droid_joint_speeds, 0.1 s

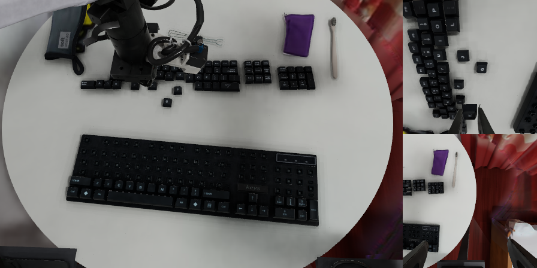R joints -13 79 98 -84 -7 -10, 280 -354 295, 45 2 -89, -1 -100 -3, 92. L joints -30 117 94 -64 0 61, 351 107 73, 7 -3 -100, -100 3 -7, 16. Camera 26 -13 535, 42 3 -91, 3 -100 -2

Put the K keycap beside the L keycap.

[0.00, 0.00, 0.00, 0.00, 0.00, 0.00, 0.00, -0.20, 0.51, 0.80, -0.33, 0.00, -0.20, 0.86]
